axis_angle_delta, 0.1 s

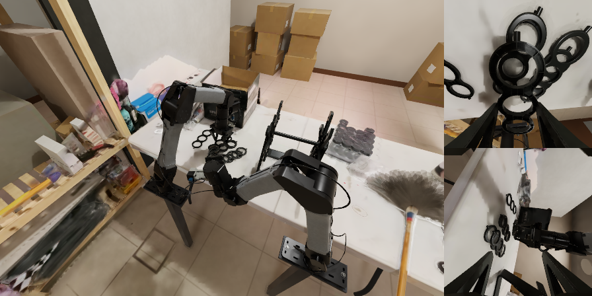R 154 154 124, 74 61 -28, 19 20 96, 79. L 327 205 79, -16 -2 -99, -16 -99 4, 59. Camera -276 -107 706, 63 32 -71, 45 -89 0

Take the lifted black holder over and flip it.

right position: 0.0 0.0 0.0; gripper: 7.8
left position: -0.9 1.4 3.4; rotation: -0.18 -0.05 0.98 14.2; gripper: 4.8
